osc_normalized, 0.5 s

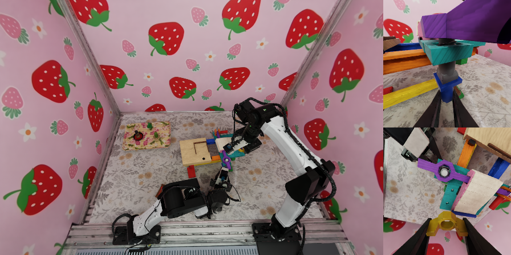R 305 -169 236, 9 4 -100, 88 46 10, 57. L 261 -99 86, 94 -33 -4, -33 -95 0, 21. Camera -107 71 893, 63 -1 -78, -2 -100 0

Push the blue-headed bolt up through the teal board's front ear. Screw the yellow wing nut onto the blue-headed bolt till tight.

[0.000, 0.000, 0.000, 0.000, 0.000, 0.000, 0.65, -0.002, 0.003, 0.010, 0.000, 0.000, 0.000, 1.00]
